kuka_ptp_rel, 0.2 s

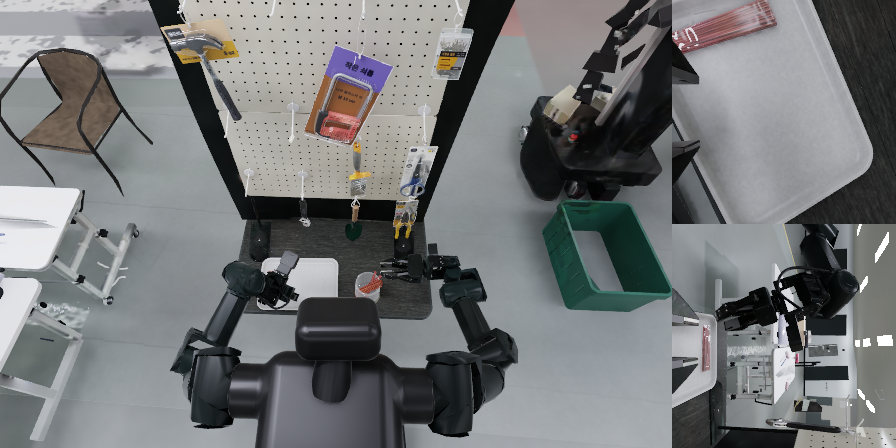R joints -21 -35 32 -65 -38 -16 79, 454 -150 227, 2 100 -9, 100 -2 1, 24. L joints -14 27 -19 -107 63 89 34, 413 179 107, 31 -13 -94, -42 -91 -1, 45. Camera -160 -28 1394, 56 3 -83, 3 -100 -2

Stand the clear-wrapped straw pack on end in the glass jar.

R: GRIP(24.1)
L: PTP_REL {A1 0.32, A2 -4.52, A3 8.38, A4 9.50, A5 2.74, A6 -0.24, A7 9.75}
L: GRIP(45.6)
